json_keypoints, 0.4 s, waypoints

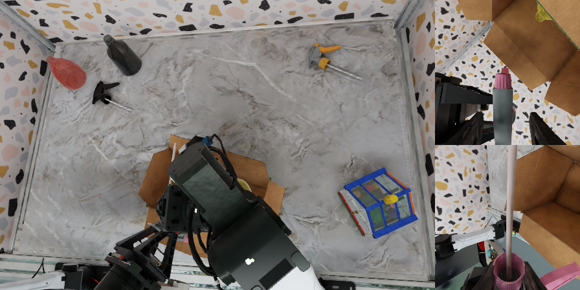R 178 -34 334, 6 74 -67, 1 -67 -74, 30. L 139 -27 329, 79 -44 -44, 4 74 -67, 49. Camera 146 -210 844, 27 18 -95, 4 -98 -17
{"right": {"points": [170.3, -122.8, 413.4, 177.8, -16.9, 352.2, 178.2, -50.3, 314.9]}, "left": {"points": [44.4, 25.7, 381.5, 140.1, -1.2, 306.0, 137.4, -52.2, 352.0]}}

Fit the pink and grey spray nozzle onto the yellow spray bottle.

{"right": {"points": [168.6, -122.9, 413.1, 177.7, -26.9, 341.0, 178.1, -40.2, 326.1]}, "left": {"points": [43.5, 23.8, 381.7, 138.4, -18.5, 320.2, 137.5, -38.4, 338.3]}}
